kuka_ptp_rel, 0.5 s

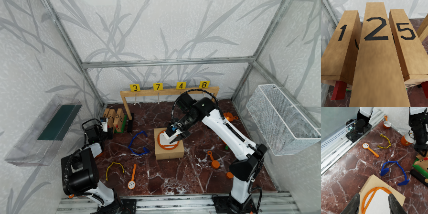R joints 37 110 123 -85 -44 -87, 247 22 288, -26 67 -69, 79 56 24, 39. L joints 23 99 46 18 20 15, 435 420 85, 84 -4 -54, -5 -100 -1, 28. Camera -54 50 869, 65 1 -76, -2 -100 -3

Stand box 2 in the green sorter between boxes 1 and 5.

L: PTP_REL {A1 0.05, A2 0.20, A3 0.07, A4 0.39, A5 0.02, A6 -0.12}
L: GRIP(0.0)
